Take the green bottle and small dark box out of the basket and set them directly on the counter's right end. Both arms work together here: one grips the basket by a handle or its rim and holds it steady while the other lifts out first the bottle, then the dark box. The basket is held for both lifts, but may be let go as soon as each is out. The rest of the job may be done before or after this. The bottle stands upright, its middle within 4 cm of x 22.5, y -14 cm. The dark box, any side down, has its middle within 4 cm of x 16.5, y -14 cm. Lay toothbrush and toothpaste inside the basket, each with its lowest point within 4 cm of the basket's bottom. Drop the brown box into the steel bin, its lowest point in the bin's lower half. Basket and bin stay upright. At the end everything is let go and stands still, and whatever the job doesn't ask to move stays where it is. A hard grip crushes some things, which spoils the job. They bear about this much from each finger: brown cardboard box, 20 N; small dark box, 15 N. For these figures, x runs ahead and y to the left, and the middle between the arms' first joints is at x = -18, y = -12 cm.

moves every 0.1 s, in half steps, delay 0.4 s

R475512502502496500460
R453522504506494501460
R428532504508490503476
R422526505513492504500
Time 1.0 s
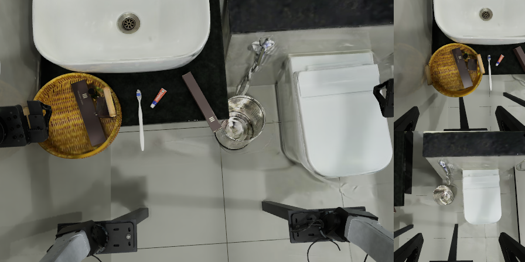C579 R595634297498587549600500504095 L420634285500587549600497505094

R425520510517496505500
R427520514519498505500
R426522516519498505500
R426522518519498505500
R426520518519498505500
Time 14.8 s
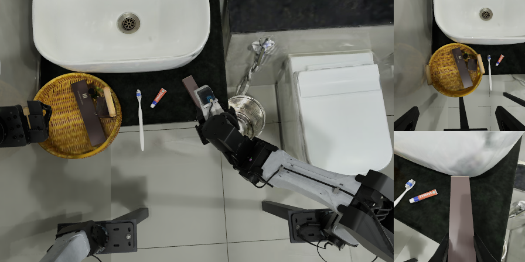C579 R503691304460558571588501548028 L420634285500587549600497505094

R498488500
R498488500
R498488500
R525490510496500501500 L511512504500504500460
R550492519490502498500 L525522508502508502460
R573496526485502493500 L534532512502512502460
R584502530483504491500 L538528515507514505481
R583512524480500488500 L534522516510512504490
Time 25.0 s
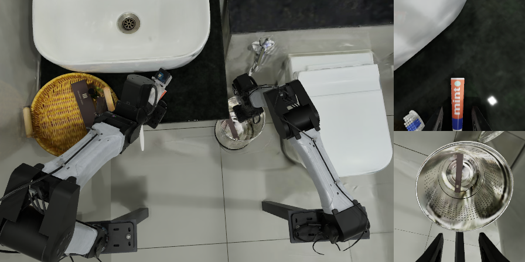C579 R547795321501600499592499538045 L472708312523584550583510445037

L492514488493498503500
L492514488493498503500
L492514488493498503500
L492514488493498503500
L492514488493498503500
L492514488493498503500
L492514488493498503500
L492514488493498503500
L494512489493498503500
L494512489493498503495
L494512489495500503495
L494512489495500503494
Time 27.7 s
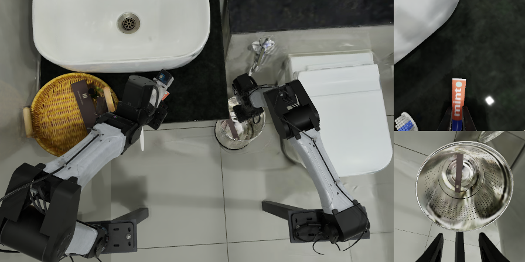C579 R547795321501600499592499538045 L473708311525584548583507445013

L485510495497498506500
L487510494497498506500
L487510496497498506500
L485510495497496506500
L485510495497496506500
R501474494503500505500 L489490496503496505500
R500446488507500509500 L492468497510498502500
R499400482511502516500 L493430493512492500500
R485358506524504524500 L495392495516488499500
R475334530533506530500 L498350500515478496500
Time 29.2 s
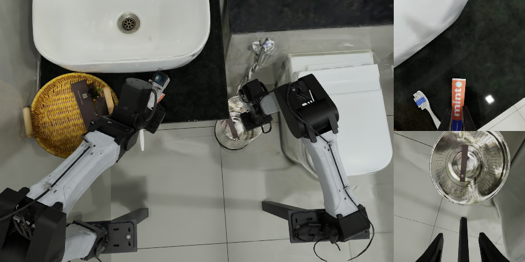C579 R550777311494600500593505537045 L471698308520584550586509450013

R484392511522506524500 L395462482494460499500
R488424510517504519500 L428460492502472498500
R489422504515504517500 L434460495504474499500
R492418501515504517500 L430460496506474499500
R493402491517504519500 L413458497506470499500
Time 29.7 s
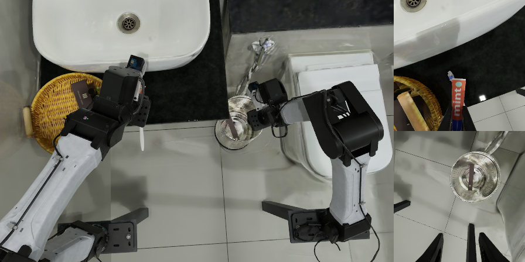C579 R549751308479597514592515535045 L460682305507587548596507473013

R491418503515504517500 L433456501510476500500
R490420498515504517500 L435458499510478500500
R492422488511506516500 L431460499508476499500
R494410477511506518500 L413460497506470499500
R491424490511504516500 L433460501508478499500
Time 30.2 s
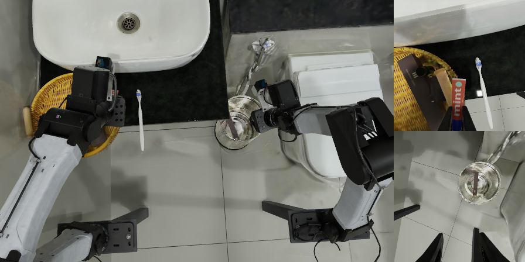C579 R548737306471593521591520535045 L445682302497591542599507491013

R488426488513504516500 L437456501510480500500
R486428477511504518500 L432454505510478500500
R485416467511504518500 L416452504510472502500
R485428483511504516500 L436454507512480502500
R477428480511502518500 L440464506510482502500
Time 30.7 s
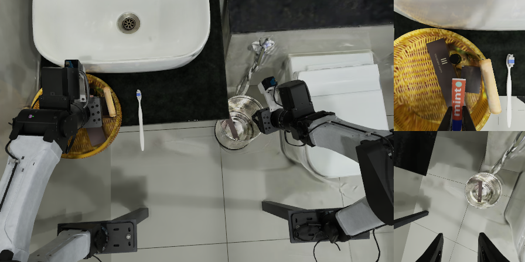C579 R547722305464588530590525535045 L431683299490593536599508507013

R477434470509502518500 L432474505506480503500
R472424459509504520500 L414476504506474503500
R476434472509502516500 L434476509506482503500
R474436471509504518500 L451496512508488503500
R471442465509504518500 L463514516509492506500
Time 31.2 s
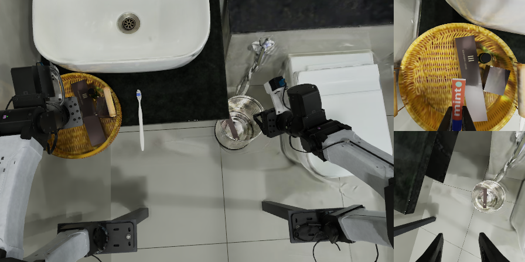C579 R545709301457583536589531534045 L418682297485593532597508522013

R465430458511506520500 L459534517509492506500
R474442473511506516500 L465526516509494506500
R474444475511508516500 L472530524511496506500
R472450471512510514500 L481532531517500507500
R460442459513510516500 L482548532517500507500
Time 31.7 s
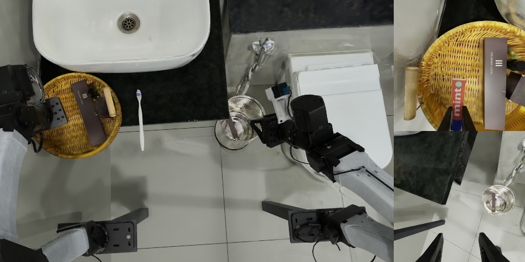C579 R539694293448575542585539536045 L408687295482595526593508535013

R474448475514510514500 L485532530515500507500
R475450480513514516500 L482520533517500507500
R471450477513514516500 L481510537519500509500
R463442469515512519500 L482516532519500509500
R471446481515512519500 L485512528515500507500
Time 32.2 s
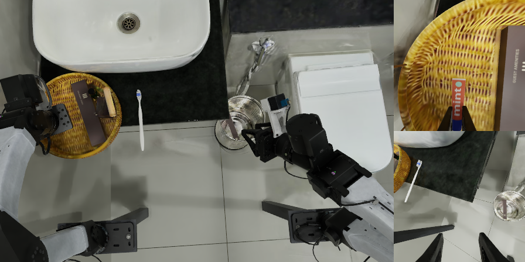C579 R531685286442567546581544539045 L406699294482596523593509536013

R479450492513516516500 L485498528515500507500
R482452497513516516500 L485488526513500506500
R479448494515514517500 L486486522511500506500
R482444499515512519500 L487484518511500506500
R483446503515512519500 L487484516511500506500
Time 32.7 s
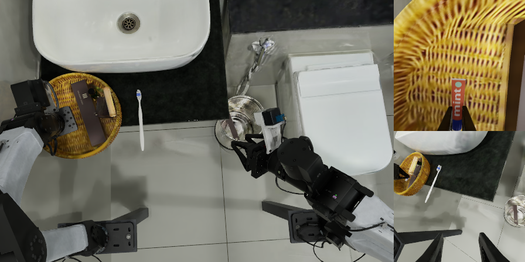C579 R524677278438560550578547540045 L406706296481595525593508536013

R485446508515512519500 L489484516509500506500
R483446507515510519500 L489484516509500506500
R482444509515508519500 L487484514509500506500
R482442509515508521500 L487484516509500506500
R481438507515508521500 L489484516509500506500
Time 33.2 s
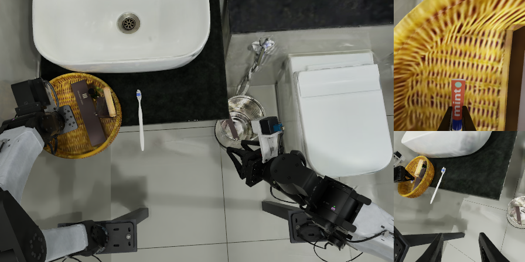C579 R521675275438558553578548539046 L406706296481595527593508536013

R482440509515508521500 L489484516509500506500
R486444512513508518500 L487484516509500506500
R491448515511508518500 L487484516509500506500
R491450515511506516500 L487484516509500506500
R490450512511504516500 L489484516509500506500
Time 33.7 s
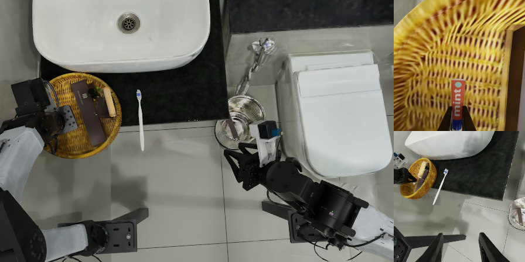C579 R520674273438556555578548539046 L406706296481595527593508536013

R490452512511504516500 L489484514509500506500
R490452512511504516500 L489484514509500506500
R490452512511504516500 L490484512507500505500
R490452512511504516500 L490484512507500505500
R490452512511504516500 L490484512507500505500
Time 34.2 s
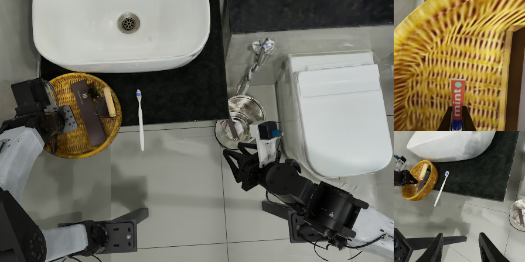C579 R519673273438555556578549539046 L406706297481594527593508536013

R490454512511504516500 L490484512507500505500
R492458511510504514500 L490484512507500505500
R495470507506504511500 L490484512508500503500
R495482505505502507500 L492484513508500503500
R495486503503502505500 L492486511508500503500
R495486503503502505500 L494486511506500503500
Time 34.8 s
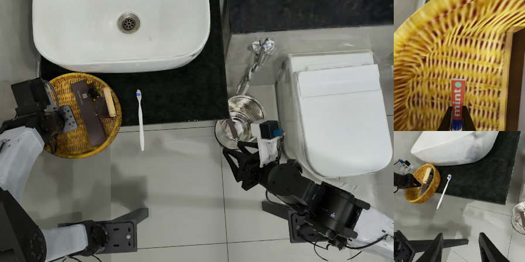C579 R519669274436551558577551539046 L405706297480594527593509536013

R498486502 L494486509506500503500
R498488502 L494486509
R498488502 L494486509
R498490502 L494486509
R496490501 L496488510
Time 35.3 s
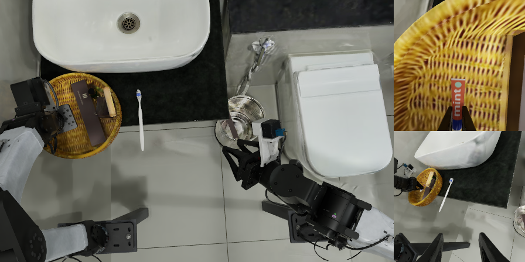C579 R518668275436550559576551539046 L405706297480594528593509537013

R498490502 L494488509
R498490502 L497488508
R498488502 L497488508
R498490502 L497488508
R498490502 L497488508
R498490502 L497488508506500501518
R496490501 L497488508506500501518
R498490502 L497488506504502501511
R498490502 L497490506
R498490502 L497490504
R498490502 L499490504
R472494507501502504500 L502470502
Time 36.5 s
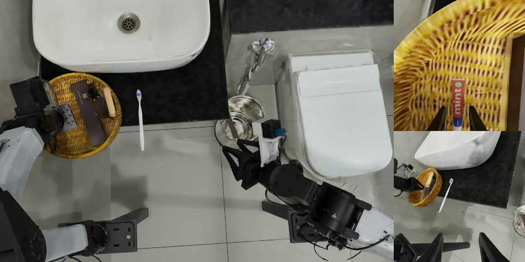C579 R518668275436550559576551539046 L404706298479594529593509537030

R447498515501506504500 L502450498
R421502521502508502500 L508428499506502499500
R412504526503512505500 L512416500508506499500
R414498528505514507500 L519418495509510497500
R414496530505516509500 L529434495511516496500
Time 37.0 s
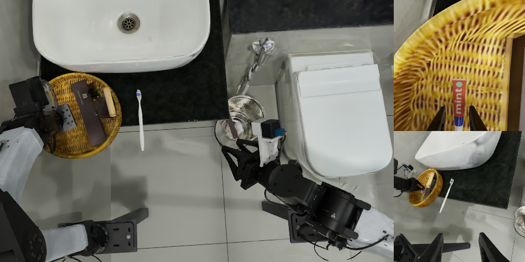C579 R517668275436550559576551539046 L404705297479593529593510536030

R415498532505516507500 L539448498513522494500
R416500530503516507500 L542456505515528492500
R418506531503516505500 L545462508517530493500
R418510529501514504500 L549468508517532493500
R420514527502514502500 L551472509519532493500
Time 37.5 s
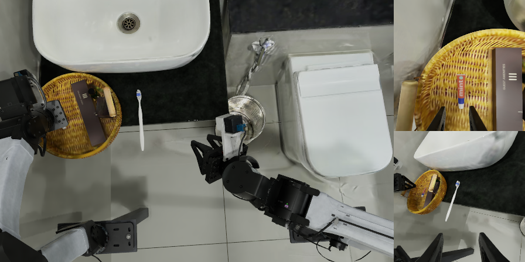C579 R499671279439550562579550536046 L405690298478590538594509534030

R421516525502514500500 L550468517523534494500
R421518525502514500500 L550466519526534492500
R423522525500514498500 L551462523526534492500
R427532526499514496500 L551462523528534493500
R429540526499512494500 L551460523527534494500
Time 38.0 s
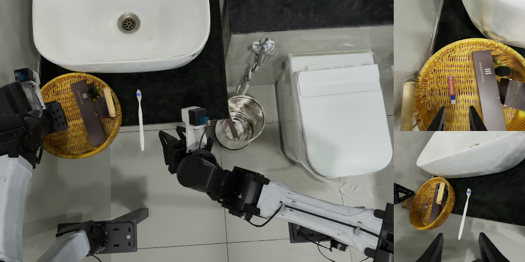C579 R481672284443548566580552531046 L410682299486586550598504521030

R431546527497510491500 L551462521527534494500
R439552526498508489500 L549462522527534494500
R449552526498506489500 L547468522525532494500
R461552524498504489500 L543474520523528494500
R470550519498504489500 L538478517521524495500
